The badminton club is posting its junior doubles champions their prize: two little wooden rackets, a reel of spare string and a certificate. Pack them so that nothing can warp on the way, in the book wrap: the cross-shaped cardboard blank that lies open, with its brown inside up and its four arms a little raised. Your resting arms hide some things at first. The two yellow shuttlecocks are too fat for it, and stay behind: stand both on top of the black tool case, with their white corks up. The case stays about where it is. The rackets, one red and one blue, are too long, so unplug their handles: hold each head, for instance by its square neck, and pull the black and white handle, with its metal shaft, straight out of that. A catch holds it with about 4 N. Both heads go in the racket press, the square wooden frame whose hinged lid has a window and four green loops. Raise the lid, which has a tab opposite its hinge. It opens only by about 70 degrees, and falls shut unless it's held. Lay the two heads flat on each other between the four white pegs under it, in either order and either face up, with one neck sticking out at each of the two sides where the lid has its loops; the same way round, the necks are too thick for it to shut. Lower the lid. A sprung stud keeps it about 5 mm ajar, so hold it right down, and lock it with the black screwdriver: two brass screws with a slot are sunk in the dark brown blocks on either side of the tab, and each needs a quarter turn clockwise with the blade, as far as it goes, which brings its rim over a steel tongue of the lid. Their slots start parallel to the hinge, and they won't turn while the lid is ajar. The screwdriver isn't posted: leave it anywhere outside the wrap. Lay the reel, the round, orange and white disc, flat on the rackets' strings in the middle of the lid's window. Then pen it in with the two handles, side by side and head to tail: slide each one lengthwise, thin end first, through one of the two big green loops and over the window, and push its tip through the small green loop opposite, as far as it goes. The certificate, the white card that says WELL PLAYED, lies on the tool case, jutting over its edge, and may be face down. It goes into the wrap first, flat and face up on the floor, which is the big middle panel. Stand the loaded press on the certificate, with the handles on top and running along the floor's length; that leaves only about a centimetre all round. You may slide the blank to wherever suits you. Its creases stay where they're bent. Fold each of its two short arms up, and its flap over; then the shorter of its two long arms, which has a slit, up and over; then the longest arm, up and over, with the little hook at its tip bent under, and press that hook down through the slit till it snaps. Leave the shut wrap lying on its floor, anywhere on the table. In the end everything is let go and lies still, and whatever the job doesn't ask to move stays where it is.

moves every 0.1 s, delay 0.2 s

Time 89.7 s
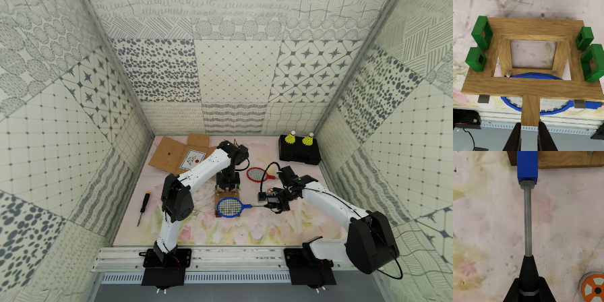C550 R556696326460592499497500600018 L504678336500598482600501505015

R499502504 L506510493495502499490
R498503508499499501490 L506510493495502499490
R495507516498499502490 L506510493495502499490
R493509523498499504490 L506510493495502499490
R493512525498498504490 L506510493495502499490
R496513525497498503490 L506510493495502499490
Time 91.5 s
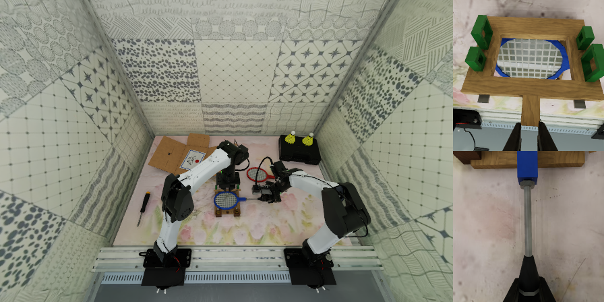C550 R551707340456590496495503600018 L504678336500598481600501504015

R507513496501500496490 L506509493495502499490
R508511496500501496490 L506509493495502499490
R508510496499501496490 L506509494495502499490
R508509495499501496490 L506509494495501499490
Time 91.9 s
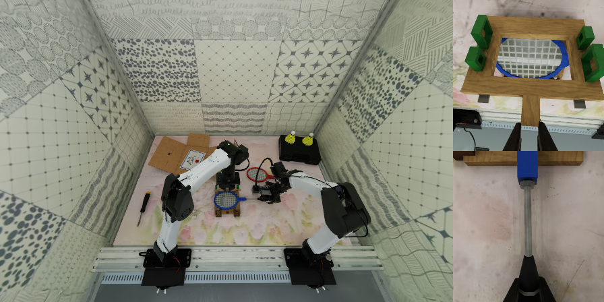C550 R551708341456590498495500600018 L504678336500598481600501504015

R508509495499501496490 L506509493495501499490
R508509495499501496490 L506509494495501499490
R508508495499501496490 L506509494495502499490
R506506497499500497490 L506509494495502499490
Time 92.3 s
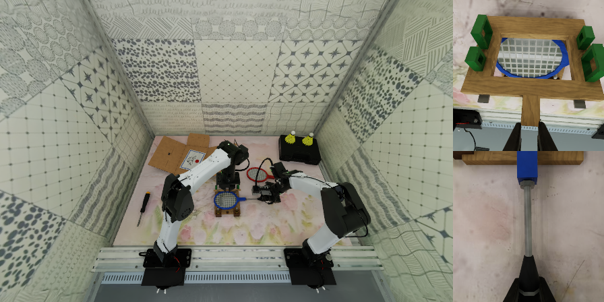C550 R551709340456590498495500600018 L504678336500598481600501504015

R504503498 L506509494495501499490
R502502499 L506509494495501499490
R501501499 L506509494495502499490
L506509494495502499490
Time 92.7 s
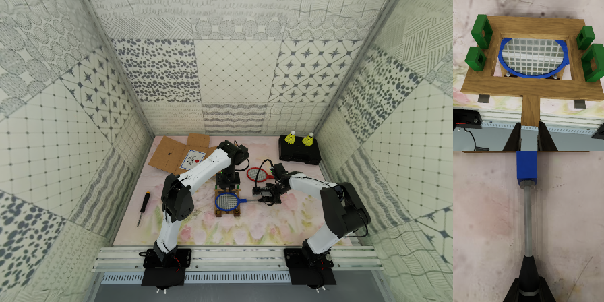C550 R553710340459591498496501600018 L504678336500598481600501504015

L506509494495501499490
L506509494495501499490
L506509494495501499490
R500500499500500500520 L506509494495501499490
R500500499500500500520 L506509494495502499490
R500499499500500500515 L506509494495502499490
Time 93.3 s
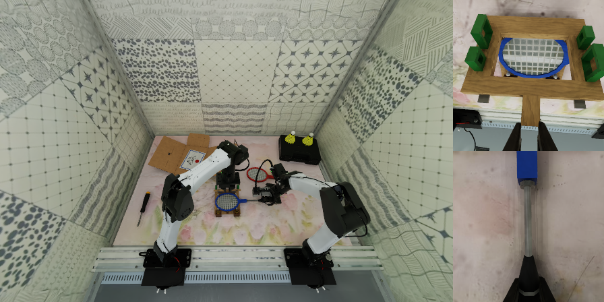C550 R553710339459591497496501600021 L504678335500598481600501504015

L506509494496502499490
L506509494496502499490
L506509494496501499490
L506509494496501499490
R500497500 L506509494496501499490
R500486500 L505509493499501499490
R500475500 L504509492501501499490
R497443525508501501510 L503510489509500500490
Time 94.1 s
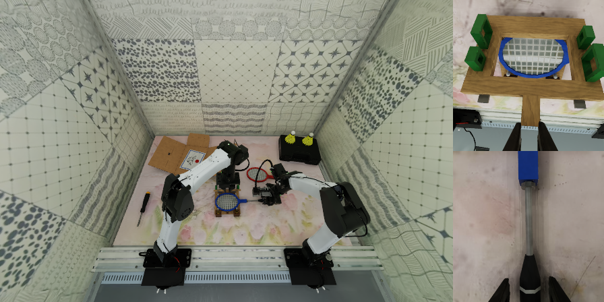C550 R553710339459591496496503600036 L504678335500598481600501504015

R494416552516503501510 L501509490517500501490
R505425565514506495506 L501512489524500501490
R521451560507510487500 L502511491528498500490
R537483551497515480500 L502512492531497500490
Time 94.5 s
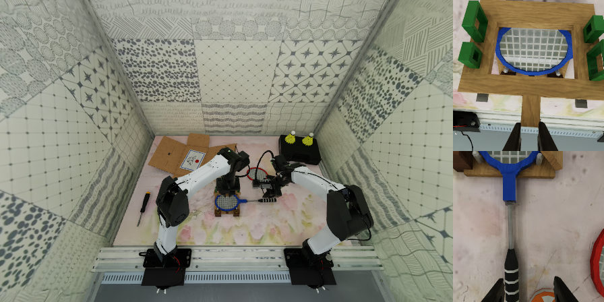C550 R550689352457590509497489599046 L504682329498599488600502502015

R544501549492517476500 L502512493531497499490
R546504548492518475500 L502512494531496499490
R546500547493517475500 L502512494531496498490
R541512524489514478500 L502512495531496498490
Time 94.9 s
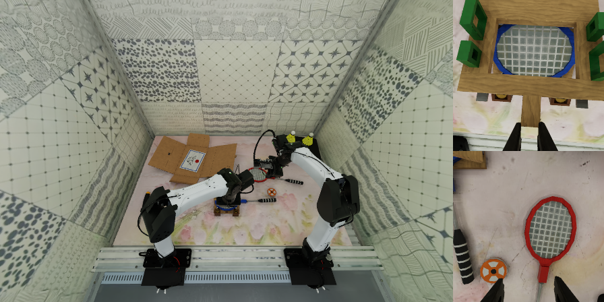C550 R559685371476596512508490599046 L504689323496599515600504500015

R537525501484511480500 L502512496531496497490
R527524487485508486500 L502512497530496496490
R517513490491505491500 L502511498530497496490
R510501499497503495500 L502510499529497495490
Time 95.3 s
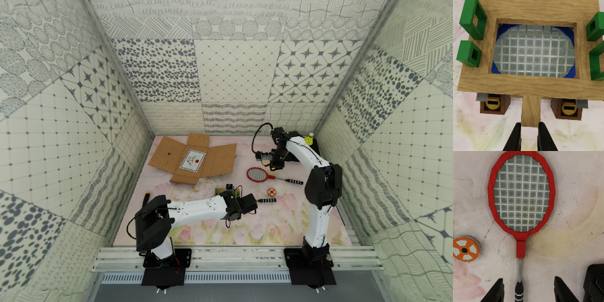C550 R569691376496600501517500598046 L504698320494590543600506501015

R506497503500503497500 L502510501529497495490
R505497504501502498500 L503506505526497495490
R504498504 L504501508523497495490
R504500503 L504495508516497495490
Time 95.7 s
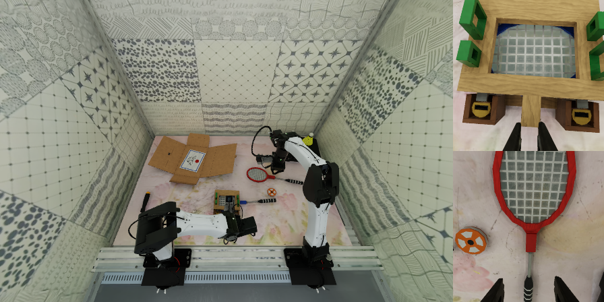C550 R570691375499600499519502598046 L504705317494578562600507501015

R503500503 L504491509512497495490
R502501502 L504489509510498495490
L504489509509498495490
L504489509509498495490
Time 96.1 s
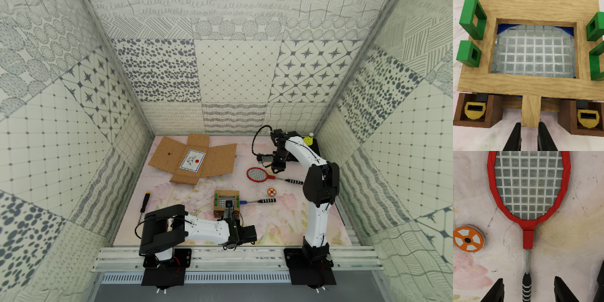C550 R571691376500600499520501598046 L504706316494574567600506502015

L504489509509498495490
L504489509508498496490
L503490508507499497490
L502491506506499497490
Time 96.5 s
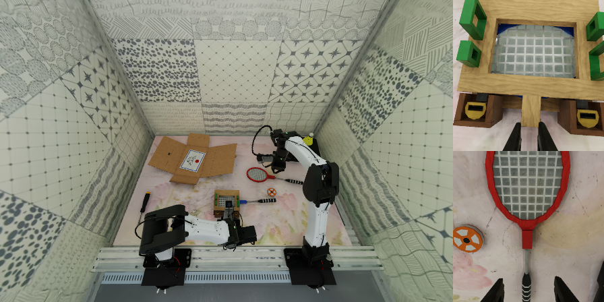C550 R571691376500600499520501598046 L504706317495572569600504503015

L501493504504499498490
L501494502
L501494502
L501495501
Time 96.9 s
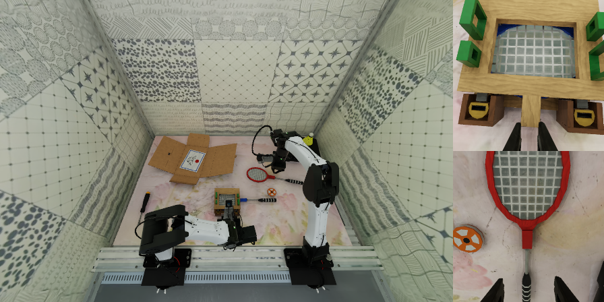C550 R571691376500600499520501598046 L504705318496570571600503504015

L501495501
L501496501
L501496500
L501497500
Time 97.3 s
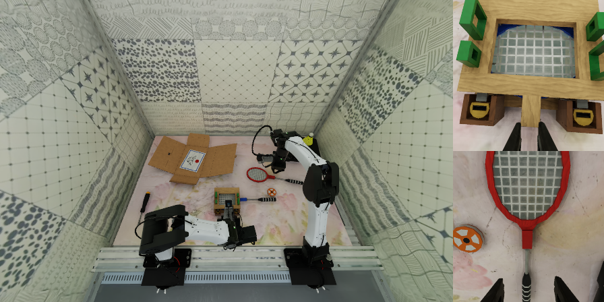C550 R571691376500600499520501598046 L504705319495569572600503504015

L501497500
L501497500
L501498500
L502499500
hold
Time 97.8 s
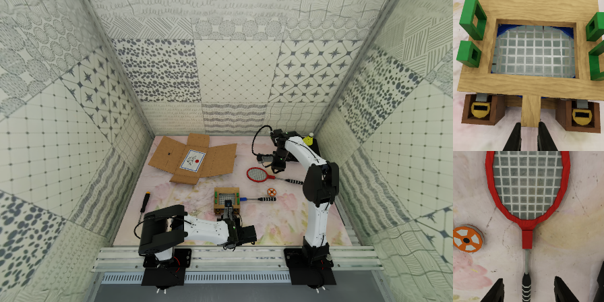C550 R571691376500600499520501598046 L504704319495569572600502504015

hold
hold
hold
R500506500499501498494 L502500500500500500517
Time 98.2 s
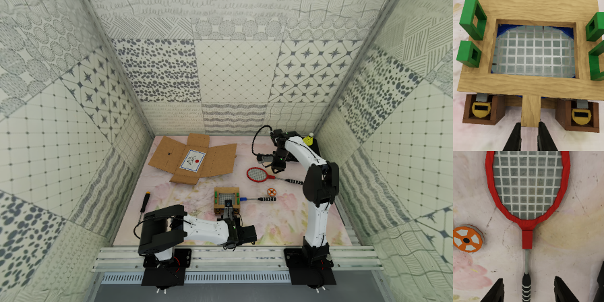C550 R571691376500600499520501598046 L504704319495569572600502504015

R500511500499501497494 L501500500500500500517
R500525499498502493500 L501500499500500500515
R501536499498503489500 L498505496
R502543498498503488500 L498499492496501501500
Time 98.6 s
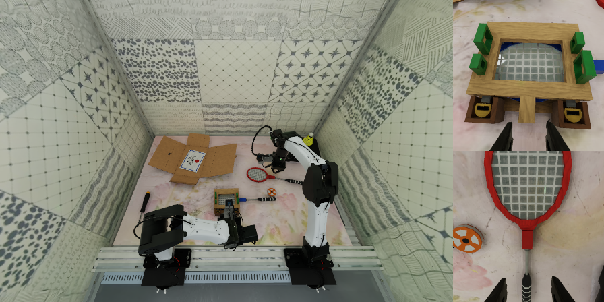C550 R572692376502600498521501598041 L505702320496566575600501505031

R500543498498502489500 L498492489496501501500
R499535500500501493500 L498479485496501501500
R499529502502501496500 L499469484496500500500
R499521501502500497500 L496461485496499502500
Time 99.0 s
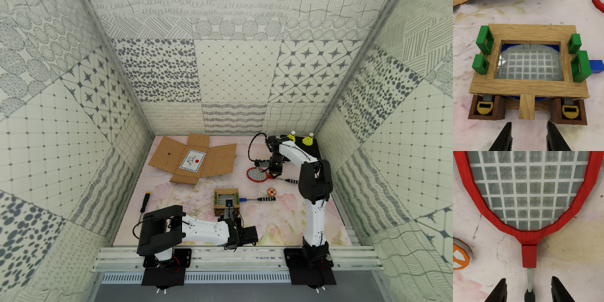C550 R572705375511599494523504597041 L506699318497566575600501503031

R498518501 L492458487496499504500
R498513500 L488466490496499505500
R498510498 L486475492496499506500
R498508497 L486490494496499507500
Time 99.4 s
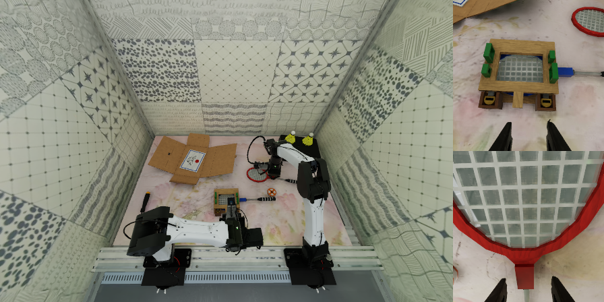C550 R573709376512599496524501597041 L509684315500566575600496503031

R498507496 L489499495496500506500
R498507496 L491504496497500505500
R498506496 L493505496497500504500
R499503498 L494505496497500503500
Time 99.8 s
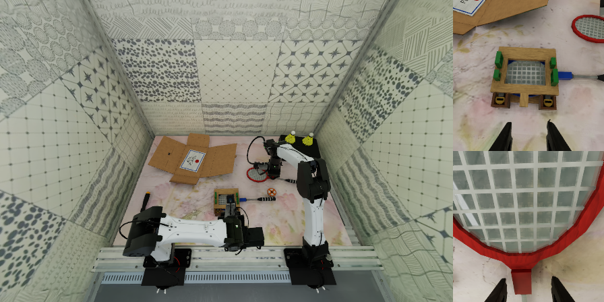C550 R572710376512599496524501597041 L507680314497567575600499504031

L495505496497500503500
L496505496497500502500
L497504497497500502500
L498503498
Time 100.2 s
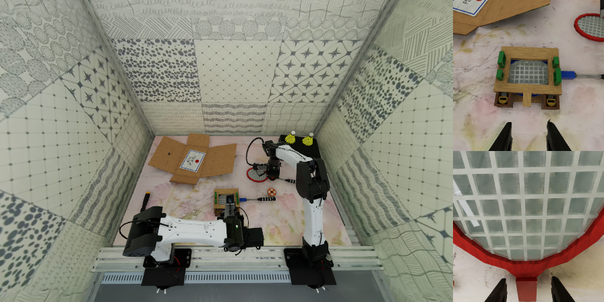C550 R572711376513599496523501597041 L506680314496567574600501504031

L499502499
hold
hold
hold
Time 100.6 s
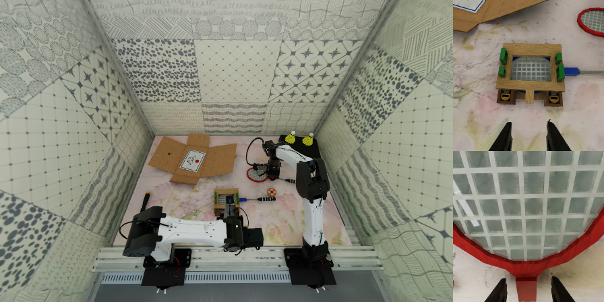C550 R572711376513599496524501597041 L505681313496569573600502504031

hold
R500500499500500500468
R500500499500500500468
R500500500500500500484
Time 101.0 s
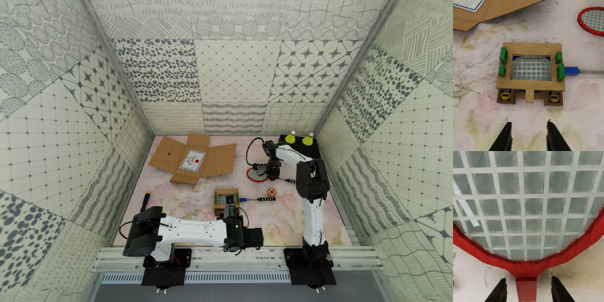C550 R572711376513599495524501597024 L505681313496569572600502504031

R500499500500500500494
R500499500500500500494
R500499500500500500494
hold
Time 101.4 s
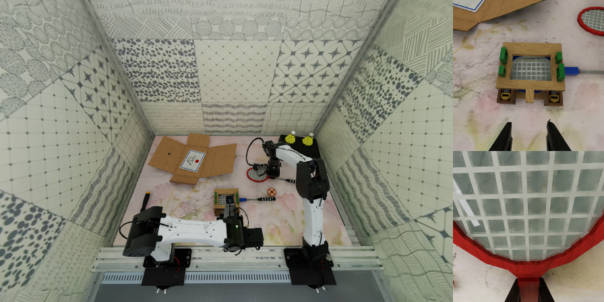C550 R572711375513599495524501597016 L505681313496569572600502504031

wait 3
R500492500 L502495501497503501518
R500484500 L504491503493506502518
R498469499500503501490 L499491504484514507510
R496454499501505501490 L491492505477520512500
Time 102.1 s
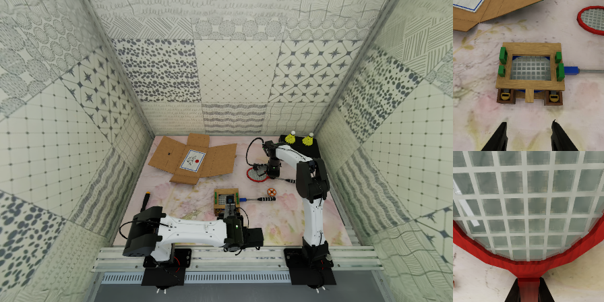C550 R572711375514599495524502597016 L506681313496570571600503502048

R488451494502516501490 L488492504474529512500
R481454486503526502490 L491492501473537510500
R473459477502536502490 L494491499476544506500
R469461475503543503490 L498490499479548501500
